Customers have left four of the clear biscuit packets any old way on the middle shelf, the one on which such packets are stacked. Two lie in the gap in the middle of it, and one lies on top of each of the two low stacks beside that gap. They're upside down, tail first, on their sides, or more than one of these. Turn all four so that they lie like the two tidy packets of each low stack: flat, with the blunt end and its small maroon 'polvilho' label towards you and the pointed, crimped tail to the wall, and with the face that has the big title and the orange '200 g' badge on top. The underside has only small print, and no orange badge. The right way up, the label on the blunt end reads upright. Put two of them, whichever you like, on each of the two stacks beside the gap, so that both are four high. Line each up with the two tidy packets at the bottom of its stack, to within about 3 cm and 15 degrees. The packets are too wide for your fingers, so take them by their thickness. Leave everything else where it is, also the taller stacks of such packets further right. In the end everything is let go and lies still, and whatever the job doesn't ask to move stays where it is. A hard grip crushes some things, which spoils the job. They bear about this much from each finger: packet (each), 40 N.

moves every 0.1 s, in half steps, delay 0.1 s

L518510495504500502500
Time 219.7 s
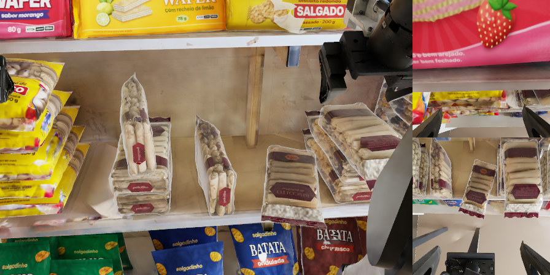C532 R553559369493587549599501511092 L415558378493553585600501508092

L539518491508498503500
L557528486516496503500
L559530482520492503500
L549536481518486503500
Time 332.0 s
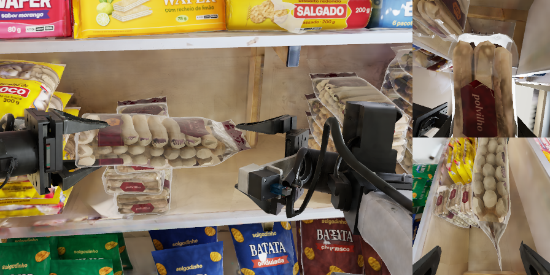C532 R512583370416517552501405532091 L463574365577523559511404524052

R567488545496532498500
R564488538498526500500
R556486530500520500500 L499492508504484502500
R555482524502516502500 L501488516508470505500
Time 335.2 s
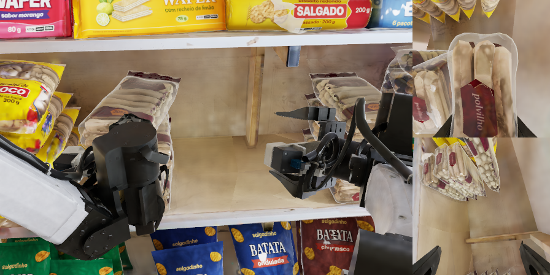C532 R527583380431520569510407536091 L467581387474500597499400500052

L492506495
L496510498
L498510498
L500508498
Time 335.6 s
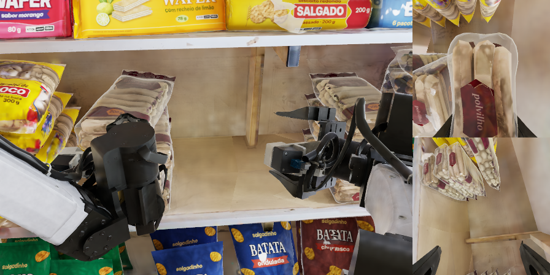C532 R527583380431520569510407536091 L466581386472500596499400499052

L500506500
hold
hold
hold
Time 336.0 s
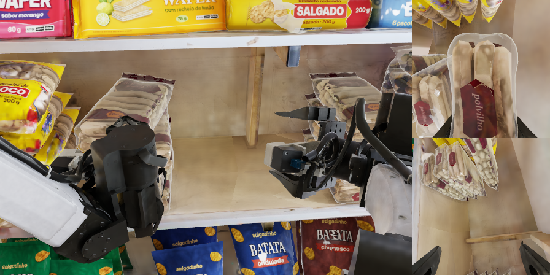C532 R527583380431520569510407536091 L465582386472500596500400500052

hold
L506510506502498500500
L507522511
L507532511502496504500
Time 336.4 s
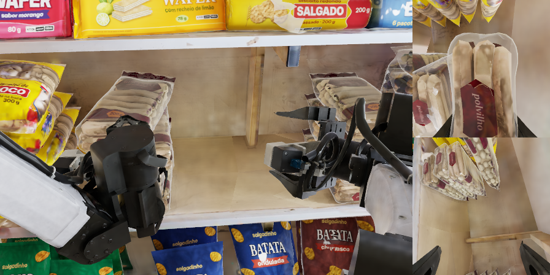C532 R527583380431520569510407536091 L466582386472499596498400498052

L503532508
L500532506500496506500
L498530504498496506500
L496520502
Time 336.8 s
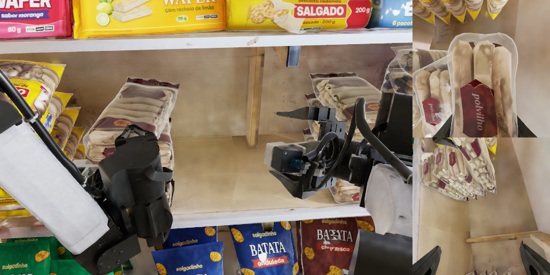C532 R527583380431520569510407536091 L468588388472497596499400497052

L494510500
L494502500500498500540
L494500500500498500540
L496504502498498502522
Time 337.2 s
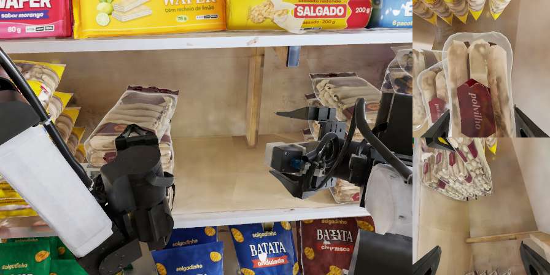C532 R527583380431520569510407536091 L468589388472497596499400497080

L496504502
L496504500
hold
L495502490496504504500
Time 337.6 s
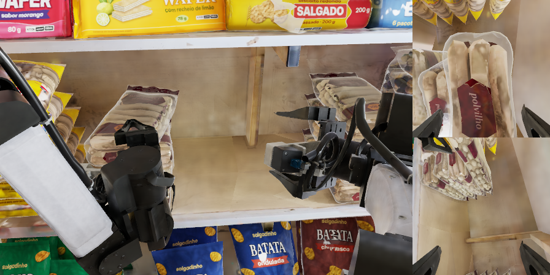C532 R527583380431520569510407536091 L468589388471497596500400497090

L491502481492508505500
L490496475490512501500
L494490474492514495500
L500490474494518494500
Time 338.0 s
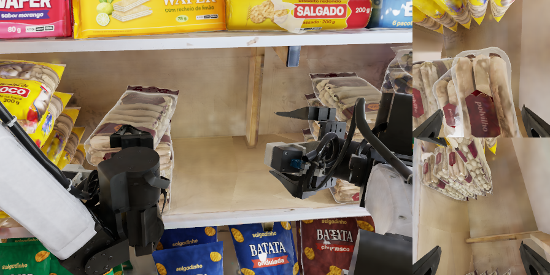C532 R527583380431520569510407536091 L464591385472503596508400505090

L504494474494520494500
L504498474492520495500
L506498474490520495500
L506496474490520493500
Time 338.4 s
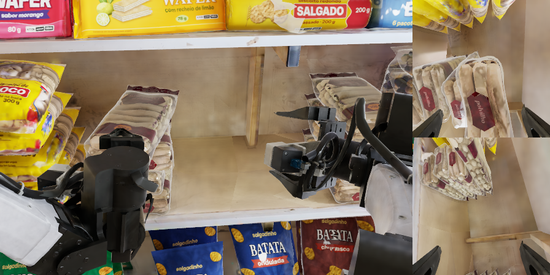C532 R527583380431520569510407536091 L462591380478509597512401511090

L506496476490520493500
L506498474490520493500
L508500474490520495500
L508500472490520495500
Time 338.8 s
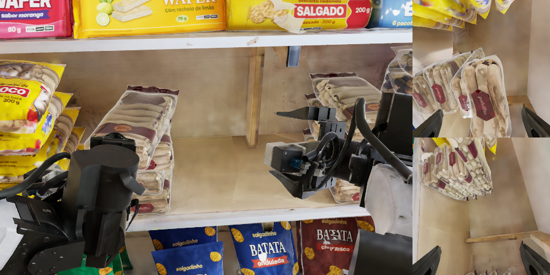C532 R527583380431520569510407536091 L461590376486515598516403518090

L506500472488520495500
L509498483489524539494
L515494493493528582494
L516496499492534624487
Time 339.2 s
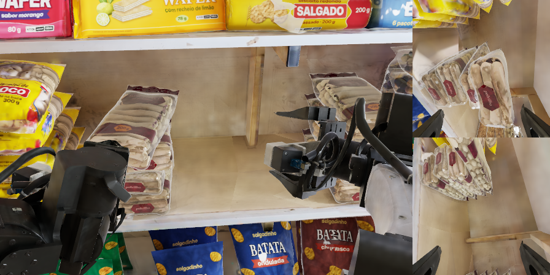C532 R527583380431520569510407536091 L460591372492521598527406522087

L514496499492536646488
L512496501492538658492
L512494501491538662500
L515494517494530622500
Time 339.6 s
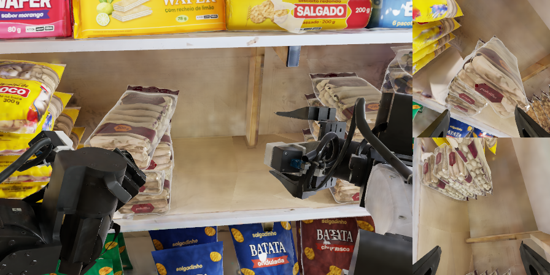C532 R527583380431520569510407536091 L461591372493520598582446517074

L518492533497522580500
L523492552499514546500
L522490562498512532500
L526486568498512524500
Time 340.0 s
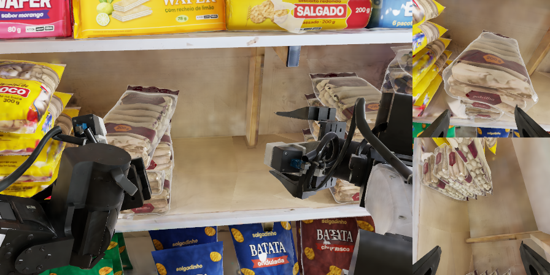C532 R527583380431520569510407536091 L462593377493520598598486510073

L529478570501512518500
L530478568501512516500
L528480568501510514500
L523480548503508508500
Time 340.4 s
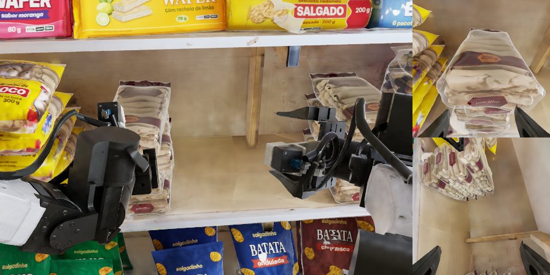C532 R527583380431520569510407536091 L465593387493521597600497508073

L518480529504508504500
L514474501504506500518
L513468487504504498518
L512462473504502494509
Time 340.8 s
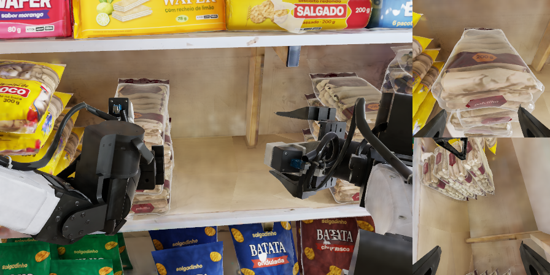C532 R527583380431520569510407536091 L466594390494522597600503505086

L512456467507500492500
L508458468509498491500
L504462476509496491500
L501468482507494490500
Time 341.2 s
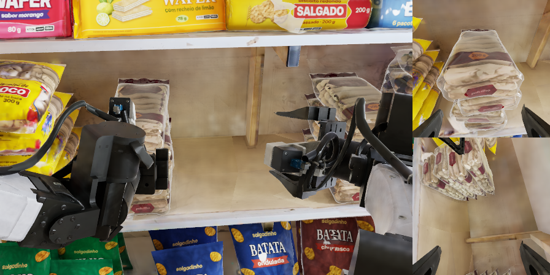C532 R527583380431520569510407536091 L468591384497522597600504502090

L499474484505494492500
L501474484505496490500
L503470486505496488500
L503470486507496488500
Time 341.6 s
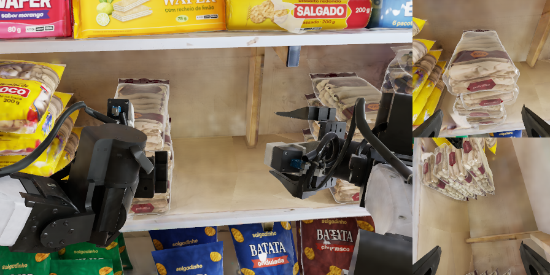C532 R527583380431520569510407536091 L467590381496522597600505503090

L503470488507496488500
L503470492507496490500
L502474498505496490500
L504476500505498490500
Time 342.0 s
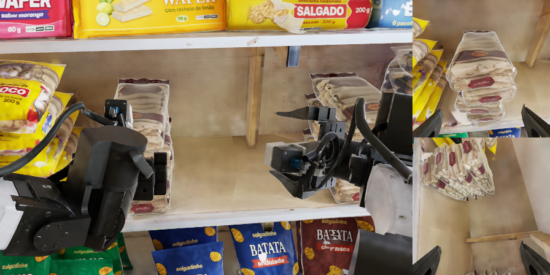C532 R527583380431520569510407536091 L467589379496522597600505503090

L504474502505498490500
L506474502505498490500
L506474502505498490500
L504478502505498490500
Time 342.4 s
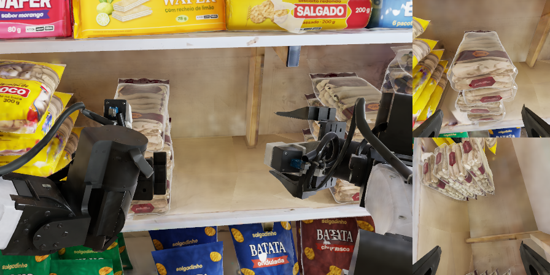C532 R527583380431520569510407536091 L467588379495522597600504504090

L502486502504500494500
L502492500
L502496500
hold
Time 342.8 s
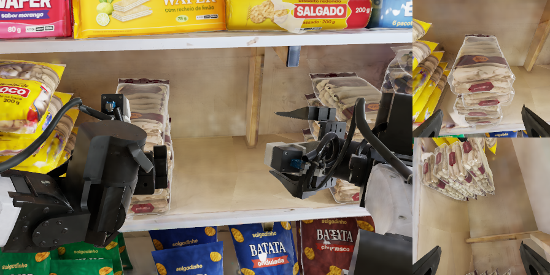C532 R527583380431520569510407536091 L468586379495520598600500505090

hold
hold
hold
hold
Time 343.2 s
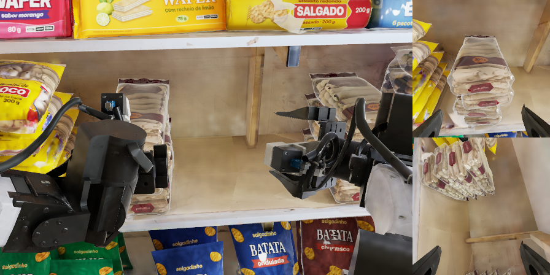C532 R527583380431520569510407536091 L468586379496520598600500505090

hold
hold
hold
hold
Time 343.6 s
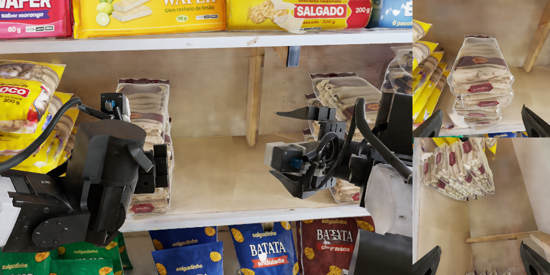C532 R527583380431520569510407536091 L468586379496520598600499505090

hold
hold
hold
hold
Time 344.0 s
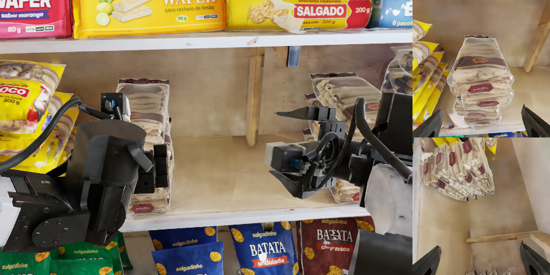C532 R527583380431520569510407536091 L468586379496520598600500504090

hold
hold
hold
hold
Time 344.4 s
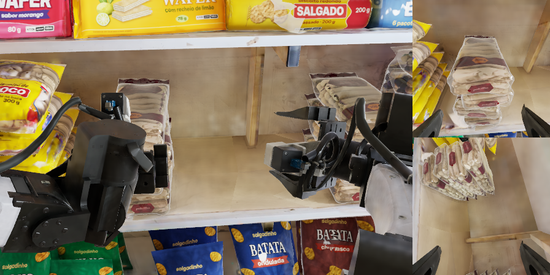C532 R527583380431520569510407536091 L468586379496520598600500504090

done
